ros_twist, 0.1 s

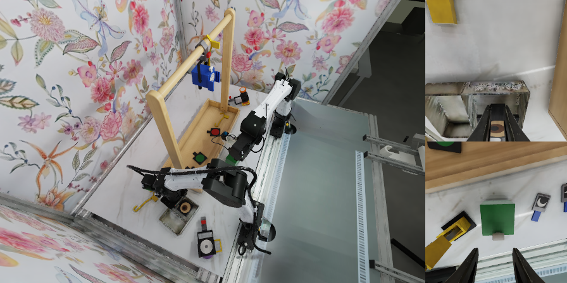R 149 52 112, 16 -6 -99, -25 -97 2, 46. L 337 347 42, -3 0 -100, -24 -97 1, 18. Camera 92 508 883, 22 -52 -83, -92 -38 -1

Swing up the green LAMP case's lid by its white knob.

right_twist: {linear: {x: 0.000, y: 0.000, z: 0.000}, angular: {x: 0.00, y: 0.00, z: 0.00}}
right_gripper: {position: 0.045}
left_twist: {linear: {x: 0.001, y: -0.003, z: -0.031}, angular: {x: 0.00, y: 0.00, z: 0.00}}
left_gripper: {position: 0.011}
